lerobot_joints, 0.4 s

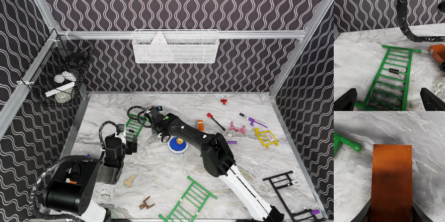R joints 46 154 138 -49 17 33, 458 94 14, 50 7 -86, 15 -99 0, 44. L joints -9 89 19 48 -8 1, 376 265 86, 93 -1 -38, -4 -100 -8, 93. Camera -125 56 891, 63 1 -78, 0 -100 -1
{"right_j1.pos": 46.1, "right_j2.pos": 154.2, "right_j3.pos": 137.5, "right_j4.pos": -48.9, "right_j5.pos": 17.4, "right_j6.pos": 33.2, "right_grip.pos": 47, "left_j1.pos": -9.3, "left_j2.pos": 89.4, "left_j3.pos": 19.0, "left_j4.pos": 47.9, "left_j5.pos": -7.9, "left_j6.pos": 0.7, "left_grip.pos": 100}

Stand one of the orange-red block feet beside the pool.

{"right_j1.pos": 46.1, "right_j2.pos": 154.4, "right_j3.pos": 138.2, "right_j4.pos": -52.6, "right_j5.pos": 17.2, "right_j6.pos": 33.3, "right_grip.pos": 37, "left_j1.pos": -7.1, "left_j2.pos": 88.6, "left_j3.pos": 23.6, "left_j4.pos": 41.0, "left_j5.pos": 5.9, "left_j6.pos": -14.1, "left_grip.pos": 64}
